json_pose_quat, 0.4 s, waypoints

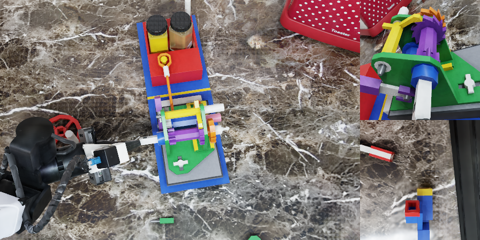R 340 -502 93, 30 -7 -95, -14 -99 3, 34. L 237 92 109, 35 -89 -29, -89 -22 -41, 0. Camera 1 -2 853, 36 1 -93, 0 -100 -1
{"right": {"position": [0.340, -0.502, 0.093], "rotation": [0.024, 0.985, -0.068, 0.154], "gripper": 0.034}, "left": {"position": [0.237, 0.092, 0.109], "rotation": [0.220, 0.549, -0.585, 0.554], "gripper": 0.000}}

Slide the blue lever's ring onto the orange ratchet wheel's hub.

{"right": {"position": [0.354, -0.500, 0.048], "rotation": [0.009, 0.985, -0.066, 0.160]}, "left": {"position": [0.237, 0.092, 0.110], "rotation": [0.221, 0.549, -0.585, 0.554]}}
